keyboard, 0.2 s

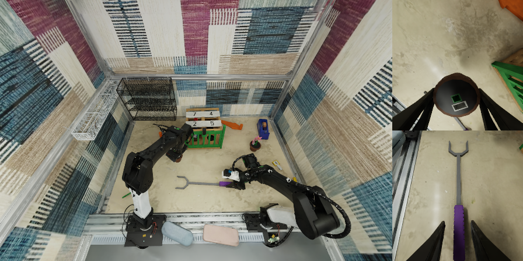R 160 843 311, -69 72 3, 7 2 100, 46. L -134 778 453, -19 97 13, 59 1 81, 72. Camera 897, -2 77 64, 100 2 0

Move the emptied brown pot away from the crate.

L> d7 f18 w4 q4 x41
